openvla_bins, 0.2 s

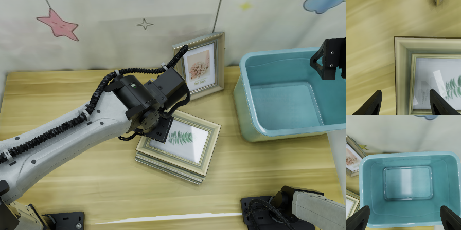R 323 -106 472, -6 -17 98, 100 -4 5, 94. L -60 30 637, 0 20 98, 94 32 -7, 64. Camera 708, 4 -32 -95

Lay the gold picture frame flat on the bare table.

128 128 128 128 128 128 255 127 129 131 128 128 128 171
